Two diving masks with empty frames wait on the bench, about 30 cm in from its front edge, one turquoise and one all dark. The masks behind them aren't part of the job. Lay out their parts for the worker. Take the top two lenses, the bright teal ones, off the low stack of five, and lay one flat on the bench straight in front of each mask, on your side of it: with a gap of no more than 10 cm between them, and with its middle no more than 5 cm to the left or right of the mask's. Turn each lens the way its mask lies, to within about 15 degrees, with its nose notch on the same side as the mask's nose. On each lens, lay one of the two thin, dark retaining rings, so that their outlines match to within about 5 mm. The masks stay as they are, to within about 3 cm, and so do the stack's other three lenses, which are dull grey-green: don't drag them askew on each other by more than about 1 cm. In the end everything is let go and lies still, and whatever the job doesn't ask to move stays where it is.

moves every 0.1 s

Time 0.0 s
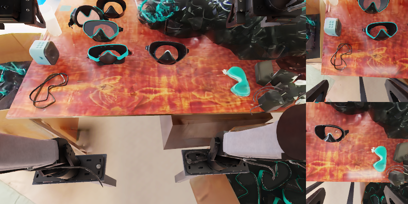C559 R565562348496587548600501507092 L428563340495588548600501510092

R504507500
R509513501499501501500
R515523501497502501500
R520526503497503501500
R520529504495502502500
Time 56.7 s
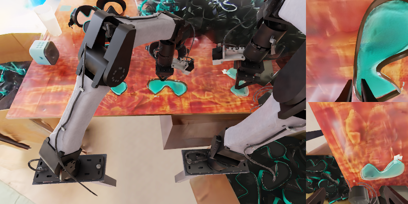C559 R580609342501600499522500598091 L518637361500600501499501400015

R538500506500496500500 L500451490499502501500
R531500508500495500500 L496459486
R528500508500495500500 L496455481499502501540
R525500507500495500500 L497452479500503500540
R525500507500496500500 L497451479501503499540
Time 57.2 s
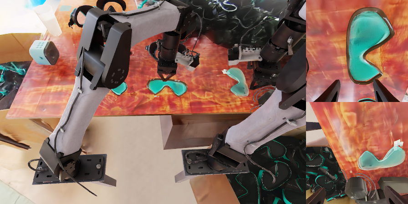C559 R593608342502600500522500598091 L520625356498600499496499400059

R518501507499496500500 L497461485501502499537
R512501507499496500500 L496468487500502500527
R508501506499497500500 L495474488500501500509
R508501505 L496474488
R508501505 L498472489501502499500
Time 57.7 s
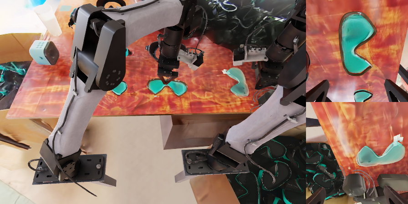C559 R597608342502600500520499598091 L520618352498600499493499400091

R507501506 L497472490
R507502505 L496475491
R507502505 L496476493
R507502505 L497475494502501498500
R507501505 L498474494502501498500
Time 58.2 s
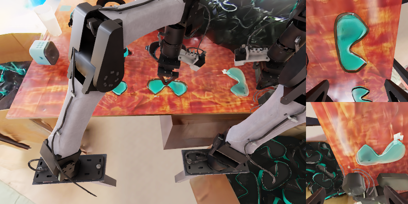C559 R598608342502600500520499598091 L520615349497600498491498400091

R506501506 L498475495502501498500
R505501505 L497479496
R504502505 L497482498
R504502505 L498482500
R504502504 L498482500
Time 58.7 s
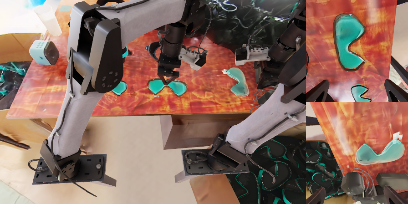C559 R599608343502600500520499598091 L520613348497600498491498400091

R503502503 L498484500
R502501501 L498488500
L498495500
hold
L499503501
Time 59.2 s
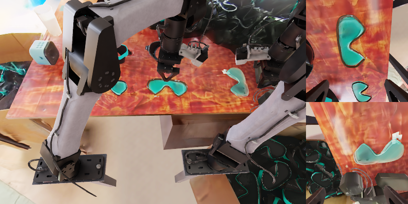C559 R599609344501600500519500598091 L520608347499600500490500400091

L500503501
L500503501
L500503501
L500503501
L501503500
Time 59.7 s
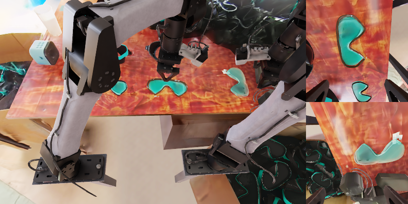C559 R599609344501600500519500598091 L519608347499600500490500401091

L501503500
L501503500
L500503501
L500503501
L501503500
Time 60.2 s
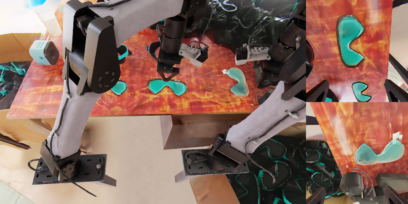C559 R599609344501600500519500598091 L519608347499600500490500401091

L501503500
L501503500
L500503501
L500503501
L500503500
L501503500
L501502500
L500502501
done
